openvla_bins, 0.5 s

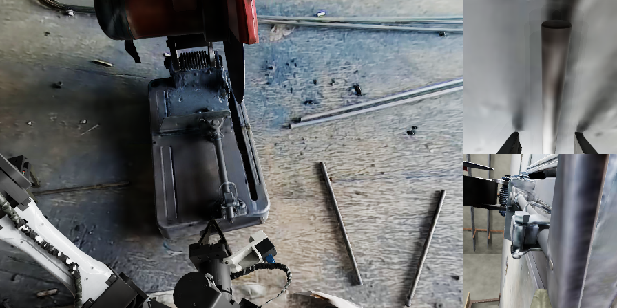R -37 143 656, -8 -69 72, 24 69 69, 0. L -478 95 797, 17 50 85, -16 -84 52, 41. Camera 742, 0 -53 -85

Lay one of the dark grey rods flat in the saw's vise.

145 142 156 129 128 128 0 128 128 128 128 128 128 109
